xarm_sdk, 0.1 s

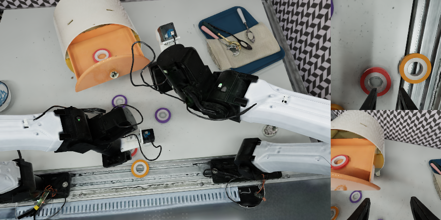R 255 -91 224, 83 29 -48, 33 -94 1, 62. L 74 37 40, 2 -29 -96, -99 -13 1, 31. Camera -109 -67 713, 42 -3 -91, -9 -100 -1
right.set_servo_cartesian([254.5, -91.0, 223.7, 179.3, -61.1, 19.9])
right.set_gripper_position(587)
left.set_servo_cartesian([74.4, 36.6, 40.2, 179.2, -17.0, -82.5])
left.set_gripper_position(291)

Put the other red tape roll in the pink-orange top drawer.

right.set_servo_cartesian([254.5, -90.8, 223.7, 179.4, -61.2, 19.9])
right.set_gripper_position(583)
left.set_servo_cartesian([76.8, 37.9, 27.1, 180.1, -16.7, -82.1])
left.set_gripper_position(289)
